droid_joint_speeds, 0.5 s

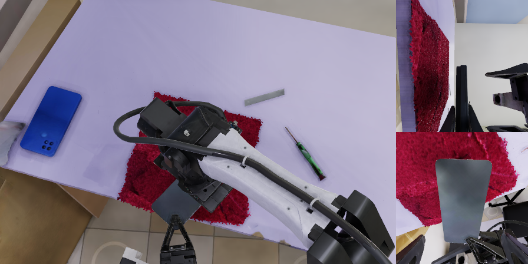R joints 47 99 82 -72 -1 90, 212 8 124, 0 4 -100, -67 -74 -3, 92. L joints -96 134 47 -90 -80 92, 148 41 62, 100 7 0, 0 2 100, 13. Camera -6 2 946, 36 -1 -93, -2 -100 0

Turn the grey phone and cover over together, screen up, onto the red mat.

[0.00, 0.00, -0.01, 0.01, 0.00, 0.01, 0.00, 0.01, 0.00, 0.00, 0.00, -0.01, 0.00, 1.00]
